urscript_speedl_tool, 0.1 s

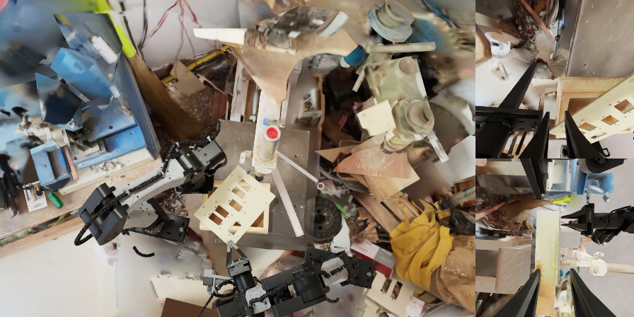R -27 1379 120, -34 4 94, -6 -100 2, 41. L -121 1355 289, 6 100 -7, 100 -6 -2, 22. Camera 1419, -1 96 27, 100 1 0

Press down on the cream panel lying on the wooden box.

speedl(in_tool([0.000, 0.000, 0.000, 0.00, 0.02, 0.03]), a=5) # right
rq_move(98) # right
speedl(in_tool([-0.016, -0.059, -0.037, 0.01, -0.03, 0.03]), a=5) # left
rq_move(197) # left
